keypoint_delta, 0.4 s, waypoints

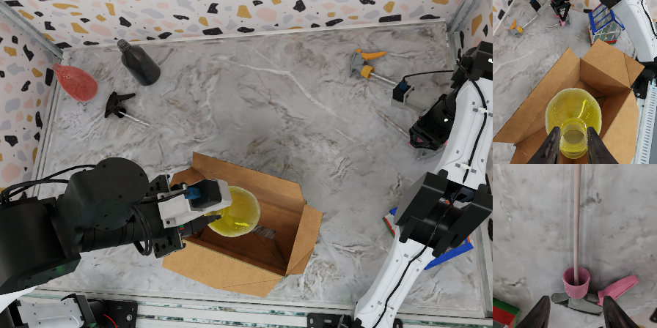R 267 792 276, -17 98 -5, 68 15 72, 53. L -145 506 76, 62 76 21, 27 4 -96, 25. Camera 844, -17 95 27, 98 17 0

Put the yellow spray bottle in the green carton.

R500500500497500497503501503 L494490488503491522518492474
